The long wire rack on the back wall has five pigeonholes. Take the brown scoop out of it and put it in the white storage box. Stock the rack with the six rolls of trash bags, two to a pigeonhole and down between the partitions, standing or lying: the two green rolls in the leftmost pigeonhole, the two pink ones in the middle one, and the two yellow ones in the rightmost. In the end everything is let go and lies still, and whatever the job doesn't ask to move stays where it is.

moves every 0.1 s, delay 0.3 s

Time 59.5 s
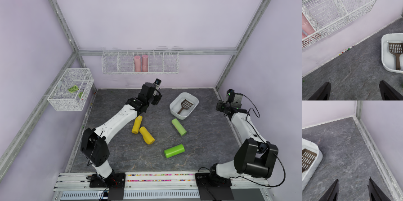C551 R618677385525566571595500467041 L502655391528550582584528454076

L517499471493507501500
L517497474494507501500
L519497474494507501500
L521501475493507502500
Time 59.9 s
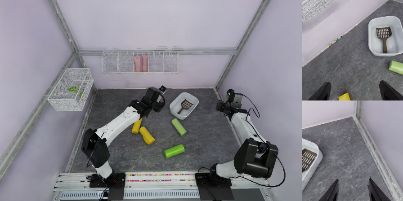C551 R618677385525566571595500467041 L507662382531562572578527443076

L521505478493506502500
L522510477492506503500
L522514476491506504500
L521510478492505504500
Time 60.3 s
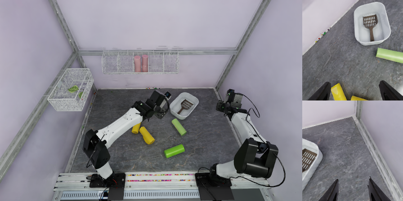C551 R618677385525566571595500467041 L512666371533572561570525433076

L523510478492506504500
L523511477492506504500
L522511478492505504500
L522514476492505505500
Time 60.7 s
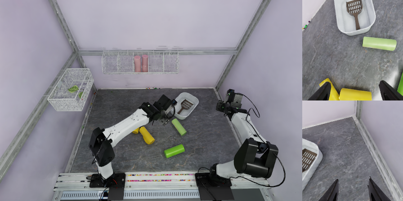C551 R618677385525566571595500467041 L518675360530584546560521423076

L523515475491505505500
L522514477492505505500
L523515476491504506500
L523515475491504507500
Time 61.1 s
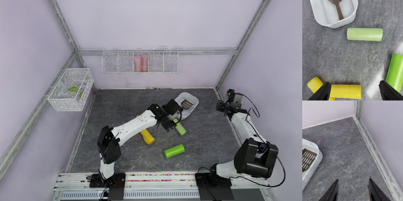C551 R618677385525566571595500467041 L523681352526590534553517417076

L522515476492504507500
L521518474491504508500
L520518474491504508500
L519517476492503507500
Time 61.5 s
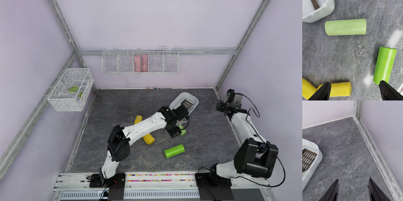C551 R618677385525566571595500467041 L530688343518596522545511411076

L513511483494502505500
L511509486496501504500
L511506489497501503500
L512506490497501503500
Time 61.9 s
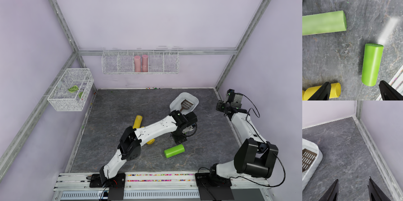C551 R618677385525566571595500467041 L536695334509599510538506408076

L512507490498501503500
L510506491498500503500
L508505494
L508503496499499501500
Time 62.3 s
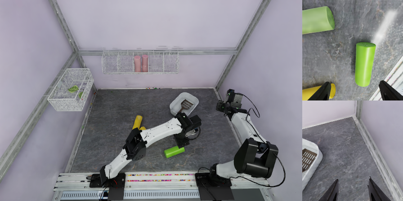C551 R618677385525566571595500467041 L538698329504600504535503406076

L507503497499500501500
L509504497
L507505496500500501500
L506502497
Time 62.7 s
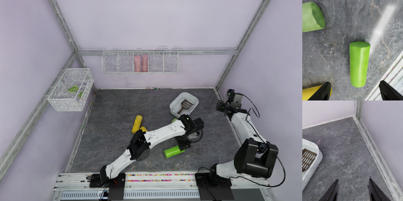C551 R618677385525566571595500467041 L540700326500600501534501406076

L507500500
L505500502
L505499503502499498500
L506500504502499498500
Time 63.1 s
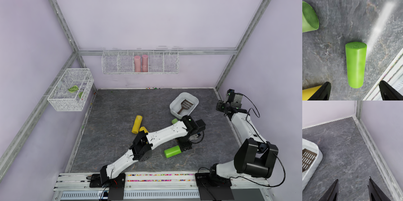C551 R618677385525566571595500467041 L540701325497600499533500405076

L506500504502499498500
L506500504502499498500
L504501503
L503501502
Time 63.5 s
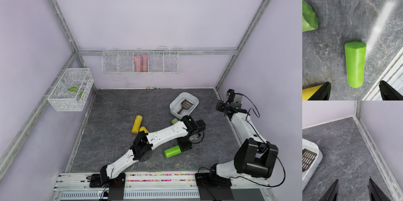C551 R618677385525566571595500467041 L541701324497600499533500405076

L503500502
L502500502
hold
hold
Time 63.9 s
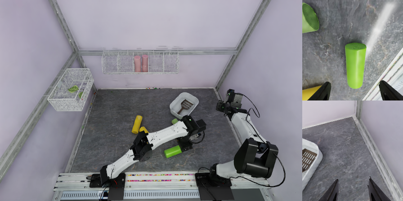C551 R618677385525566571595500467041 L541701325498600499534500406076

hold
hold
hold
hold
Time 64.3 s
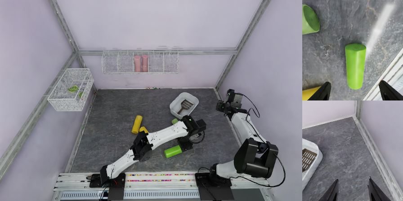C551 R618677385525566571595500467041 L542701325499600500534500406076

L501515500499500502500
L502528499499500503500
L502530499499500504500
L501533499498499505500
L502529500498499504500
L502525501498499504500
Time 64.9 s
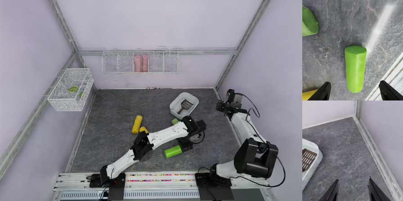C551 R618677385525566571595500467041 L542704325498600499533500406076

L501521500499499504500
L501517500499499503500
L500511500
L501507501500500501500
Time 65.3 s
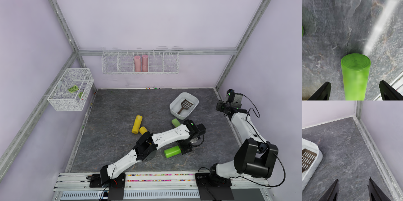C551 R618677385525566571595500467041 L543714325493600498534500406076

L501507501
L500510501
L500510501499500502500
L500509500
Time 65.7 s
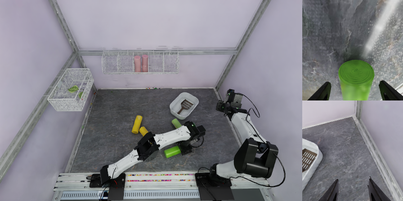C551 R618677385525566571595500467041 L543718325491600497534500406076

L499507500
L497503499
L497499499
L498498499
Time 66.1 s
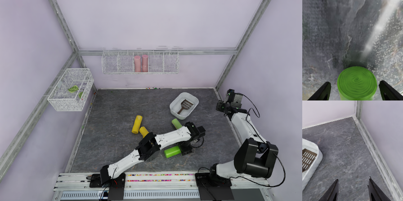C551 R618677385525566571595500467041 L544721325490599497534500406076

L498498499
L498498499
L497500499
L498501499
L498501500
